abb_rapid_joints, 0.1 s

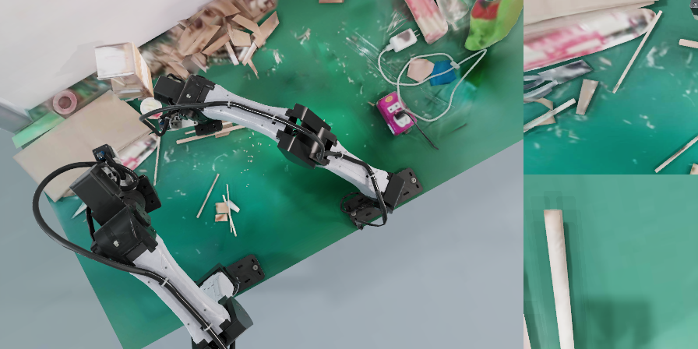R joints 38 144 129 -75 2 -37, 386 67 25, 2 -1 -100, 97 -25 2, 9. L joints 12 77 94 -84 6 14, 271 269 276, 40 -2 -92, -5 -100 -1, 41. Camera 87 71 1225, 9 -5 -99, -48 -88 0
T_ROB_R: MoveAbsJ [38.3,144.1,128.7,-74.6,2.1,-37.4], vmax, fine, tool0;
T_ROB_R: g_MoveTo 9.3;
T_ROB_L: MoveAbsJ [11.6,77.2,93.8,-84.1,5.9,13.6], vmax, fine, tool0;
T_ROB_L: g_MoveTo 41.2;

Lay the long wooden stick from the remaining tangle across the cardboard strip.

T_ROB_R: MoveAbsJ [37.7,137.0,130.6,-80.1,2.2,-36.3], vmax, fine, tool0;
T_ROB_R: g_MoveTo 11.9;
T_ROB_L: MoveAbsJ [9.1,75.3,87.1,-82.6,7.8,20.2], vmax, fine, tool0;
T_ROB_L: g_MoveTo 29.8;
